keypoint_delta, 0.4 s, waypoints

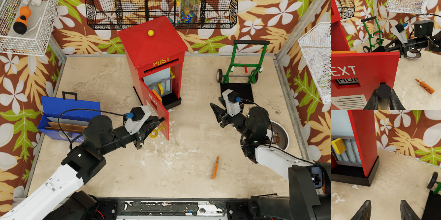R 190 705 387, -56 22 80, 82 0 57, 40. L -42 597 261, 83 23 51, 52 0 -85, 16. Camera 855, -1 89 45, 100 2 0

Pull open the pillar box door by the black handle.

R500500500496500498504500503 L439502529518496417546496415
